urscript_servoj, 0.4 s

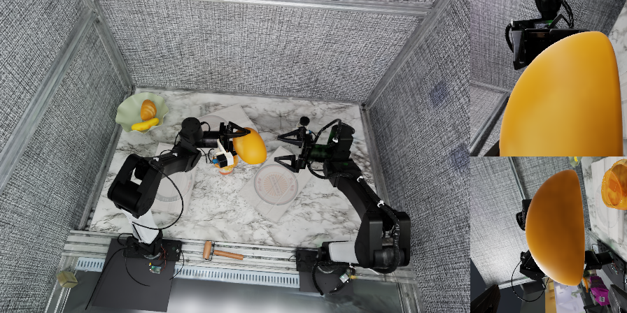R joints 7 81 49 12 -78 87, 300 -106 262, 8 99 -7, -27 -4 -96, 94. L joints -22 102 53 55 65 68, 333 3 251, 4 -100 5, -27 -5 -96, 63. Camera -139 26 983, 48 1 -87, 7 -100 2
servoj([0.1205, 1.4133, 0.8555, 0.2126, -1.3698, 1.5124]) # right
rq_move(1) # right
servoj([-0.3859, 1.7742, 0.9250, 0.9647, 1.1316, 1.1786]) # left
rq_move(84) # left

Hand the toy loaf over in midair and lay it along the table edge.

servoj([0.2800, 1.5610, 0.8638, 0.6762, -1.2889, 1.8352]) # right
servoj([-0.3859, 1.7742, 0.9252, 0.9647, 1.1316, 1.1798]) # left
rq_move(191) # left
